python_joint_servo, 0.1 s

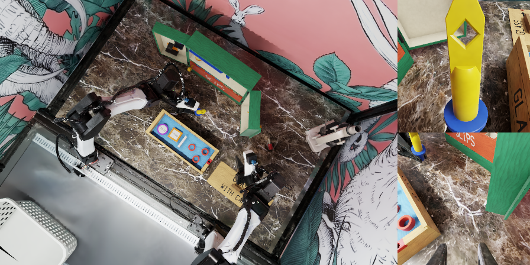R joints -10 76 42 -20 -50 -38, 318 -233 139, 51 67 -53, 74 -66 -12, 29. L joints -20 115 67 1 52 41, 386 16 88, 11 -89 -45, -99 -12 1, 15. Camera 203 -116 1229, 10 7 -99, 53 -85 0
right.servo_j([-0.179, 1.321, 0.728, -0.346, -0.871, -0.666])
right.gripper.move(0.029)
left.servo_j([-0.350, 2.010, 1.177, 0.017, 0.900, 0.707])
left.gripper.move(0.015)

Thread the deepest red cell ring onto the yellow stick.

right.servo_j([0.149, 1.051, 0.580, -0.278, -0.284, -0.081])
right.gripper.move(0.030)
left.servo_j([-0.350, 1.969, 1.159, -0.009, 0.931, 0.723])
left.gripper.move(0.000)
